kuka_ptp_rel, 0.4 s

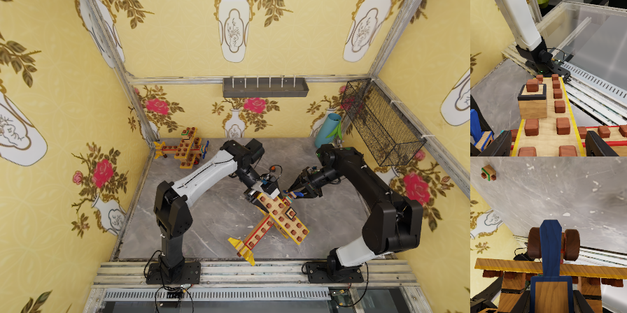R joints 5 88 75 -81 -47 30, 239 -161 210, -11 72 -69, -48 -64 -60, 31. L joints -45 108 107 -80 59 97, 163 -60 279, -55 -66 -51, -64 73 -24, 62. Camera -141 58 882, 65 1 -76, 0 -100 -2

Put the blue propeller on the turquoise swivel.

R: PTP_REL {A1 0.43, A2 -0.54, A3 -0.66, A4 0.52, A5 -0.02, A6 0.59}
R: GRIP(0.0)
L: GRIP(21.4)
